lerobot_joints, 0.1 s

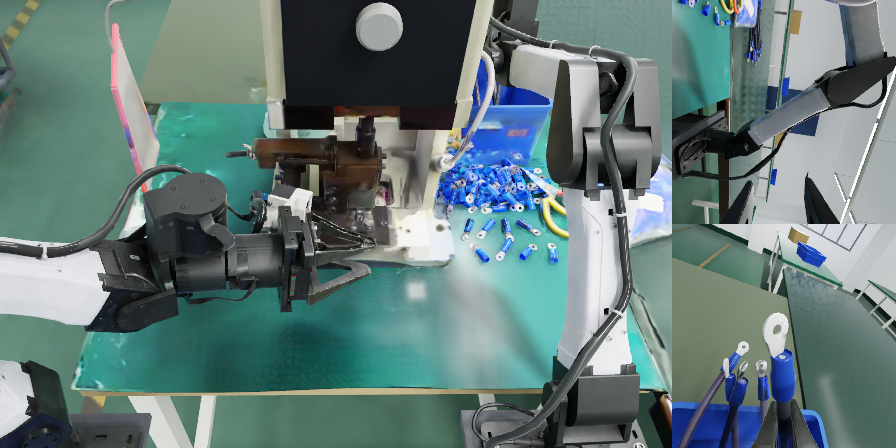R joints 2 131 106 9 12 -20, 672 -318 212, 95 -16 -26, -5 -92 38, 7. L joints -62 70 29 34 20 -94, 132 -56 228, 15 -98 -11, 12 -9 99, 34. Camera -252 -15 708, 67 -2 -74, -2 -100 2
{"right_j1.pos": 2.1, "right_j2.pos": 130.9, "right_j3.pos": 106.0, "right_j4.pos": 9.3, "right_j5.pos": 11.8, "right_j6.pos": -20.3, "right_grip.pos": 8, "left_j1.pos": -61.9, "left_j2.pos": 70.0, "left_j3.pos": 28.6, "left_j4.pos": 34.0, "left_j5.pos": 19.6, "left_j6.pos": -93.5, "left_grip.pos": 37}

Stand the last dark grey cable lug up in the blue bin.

{"right_j1.pos": 2.2, "right_j2.pos": 132.5, "right_j3.pos": 105.8, "right_j4.pos": 10.5, "right_j5.pos": 13.1, "right_j6.pos": -20.9, "right_grip.pos": 0, "left_j1.pos": -61.4, "left_j2.pos": 70.3, "left_j3.pos": 26.5, "left_j4.pos": 33.8, "left_j5.pos": 19.6, "left_j6.pos": -93.9, "left_grip.pos": 37}
